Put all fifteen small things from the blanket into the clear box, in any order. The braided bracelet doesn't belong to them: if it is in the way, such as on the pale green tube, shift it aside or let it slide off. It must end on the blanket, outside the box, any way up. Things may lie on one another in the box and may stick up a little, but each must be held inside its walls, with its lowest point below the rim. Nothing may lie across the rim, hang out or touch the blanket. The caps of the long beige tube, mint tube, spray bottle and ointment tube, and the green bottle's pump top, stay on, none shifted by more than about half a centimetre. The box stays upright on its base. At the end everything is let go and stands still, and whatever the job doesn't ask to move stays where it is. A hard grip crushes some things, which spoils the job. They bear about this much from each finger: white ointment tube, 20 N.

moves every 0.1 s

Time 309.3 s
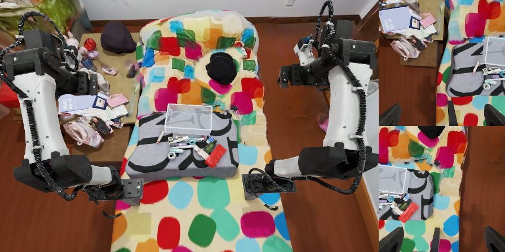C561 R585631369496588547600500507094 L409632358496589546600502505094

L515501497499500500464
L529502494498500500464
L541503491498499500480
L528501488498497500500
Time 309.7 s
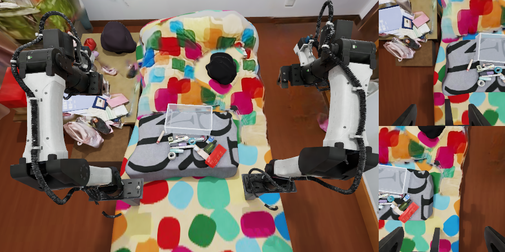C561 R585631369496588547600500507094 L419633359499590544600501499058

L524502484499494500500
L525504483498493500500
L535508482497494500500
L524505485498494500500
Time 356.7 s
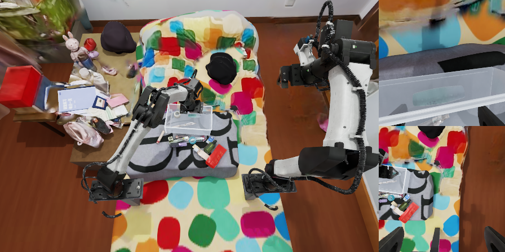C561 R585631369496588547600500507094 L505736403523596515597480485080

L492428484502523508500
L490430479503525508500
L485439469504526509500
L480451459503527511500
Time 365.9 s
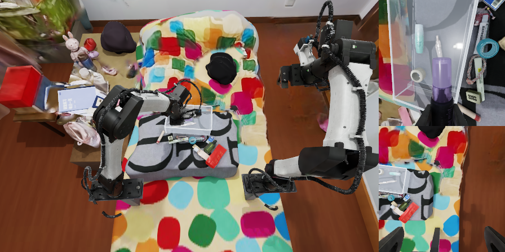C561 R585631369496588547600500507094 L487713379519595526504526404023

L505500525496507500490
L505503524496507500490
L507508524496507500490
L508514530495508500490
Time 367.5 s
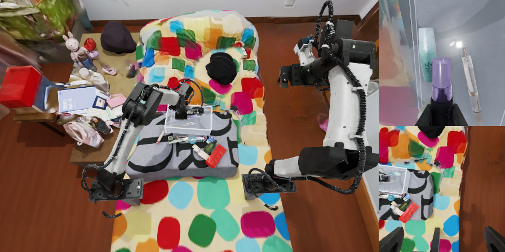C561 R585631369496588547600500507094 L492737396518596520494521403023

L503508505501502496490
L504508503501502496490
L505508502501502496490
L505509501500502496490
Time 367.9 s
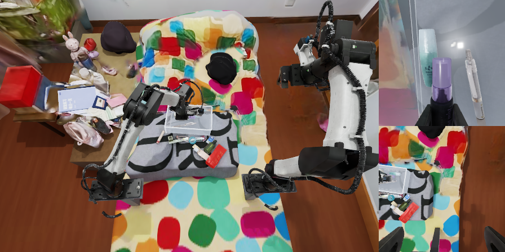C561 R585631369496588547600500507094 L492739397519596521494523403023

L505510499500502497490
L505508498499502497490
L505505499499502497490
L505503499500502497490
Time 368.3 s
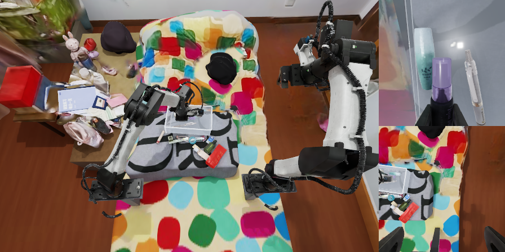C561 R585631369496588547600500507094 L492741397518596521494523403023

L505502500500502497490
L505502500500502497490
L505502499500502497490
L505502499500502497490
L503502499
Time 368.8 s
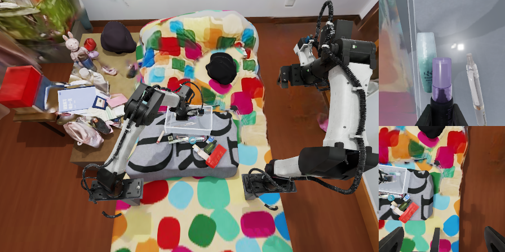C561 R585631369496588547600500507094 L493741397521595522494523403023

L501502498
L500502498
L499502498
L498502498
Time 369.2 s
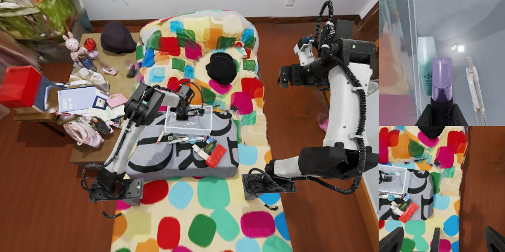C561 R585631369496588547600500507094 L494741397522595521493523403023

L498502498
L498502498
L498502498
L498501498
hold
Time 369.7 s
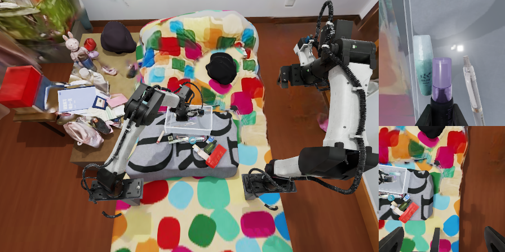C561 R585631369496588547600500507094 L493742397522595521493523403023

hold
hold
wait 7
L500499501500500500514
L500499501500500500509
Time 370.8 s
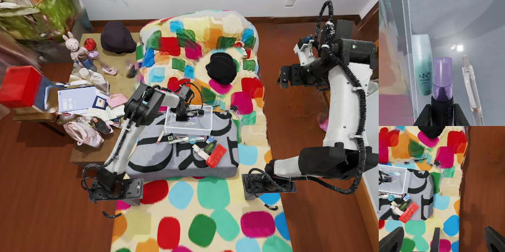C561 R585631369496588547600500507094 L493742397522595521493522403030

L501489503500500500506
L502479504
L502460504499498500500
L502440504499496500500
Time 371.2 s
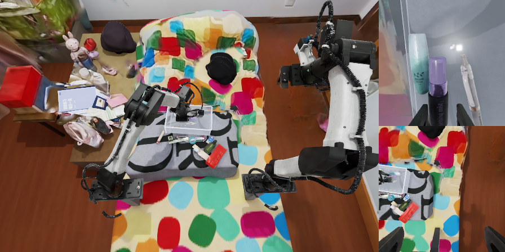C561 R585631369496588547600500507094 L493741396521596519493521402033

L499429503499488498500
L498422504500481497500
L490430497499475496500
L481444488497473497500
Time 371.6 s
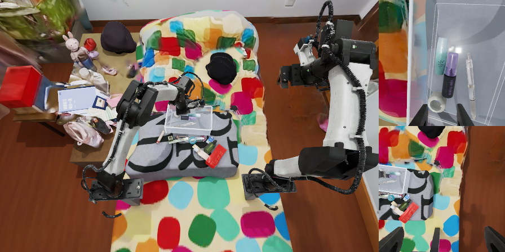C561 R585631369496588547600500507094 L493723397522595522508521403033

L470461476494471499500
L463471473493470499500
L461476474495469499500
L462477476497469498500
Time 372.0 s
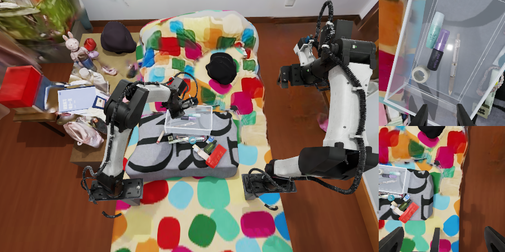C561 R585631369496588547600500507094 L483719387517597518533512406033

L464478478499470497500
L467480481501470496500
L469483486503470495500
L470485488504470494500
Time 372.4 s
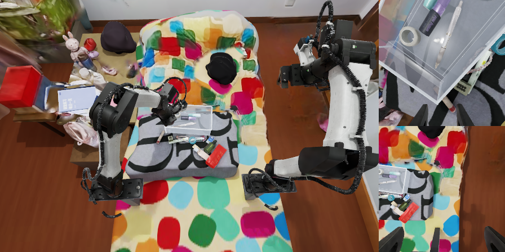C561 R585631369496588547600500507094 L472718376514598516557505418033

L472490490505470494500
L473494490505470494500
L476502494506470494500
L479507497506470494500
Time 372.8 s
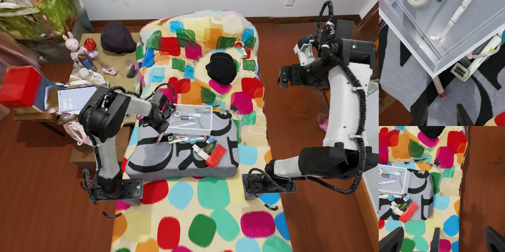C561 R585631369496588547600500507094 L463722367513598517577501436033

L484514504507470494500
L490516509508471495500
L495510514509477496500
L497514513507484498500
